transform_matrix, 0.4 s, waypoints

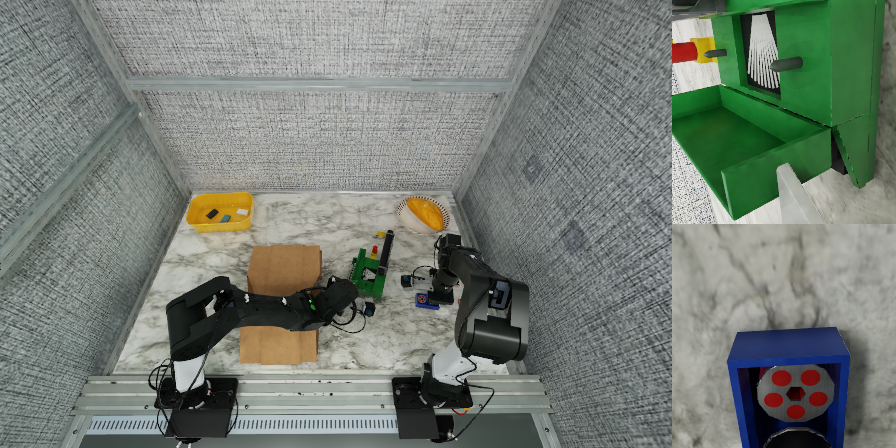R 255 -362 41, 2 -1 -100, 98 -19 3, 27. L 282 -83 75, 74 -33 -59, -54 24 -81, 0. Camera -125 -52 873, 63 -1 -78, 0 -100 0
right matrix: 0.186 0.982 0.024 0.255 0.982 -0.186 -0.011 -0.362 -0.007 0.025 -1.000 0.041; gripper: 0.027
left matrix: -0.408 -0.536 0.739 0.282 -0.913 0.245 -0.326 -0.083 -0.006 -0.808 -0.589 0.075; gripper: 0.000

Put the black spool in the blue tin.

right matrix: 0.183 0.983 0.003 0.253 0.983 -0.183 -0.006 -0.363 -0.006 0.004 -1.000 0.035; gripper: 0.017
left matrix: -0.411 -0.535 0.738 0.282 -0.912 0.242 -0.332 -0.083 -0.001 -0.809 -0.587 0.075
